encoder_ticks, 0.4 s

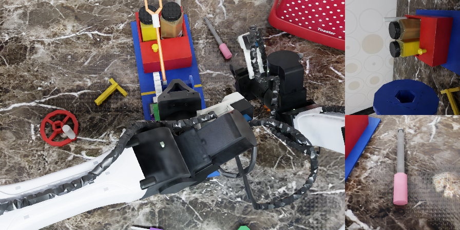R joints 17 104 41 30 -6 -5, 429 -155 48, 77 35 -54, 41 -91 1, 38. L joints -66 99 82 -42 -56 34, 287 -8 219, 87 6 -49, -49 -8 -87, 25. Camera 1 -2 853, 36 1 -93, 0 -100 -1
2241,3236,2520,2394,1976,1995,38,1295,3176,2986,1570,1410,2431,25

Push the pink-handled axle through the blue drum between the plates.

2248,3320,2579,2427,1973,1999,31,1295,3176,2986,1570,1410,2431,0
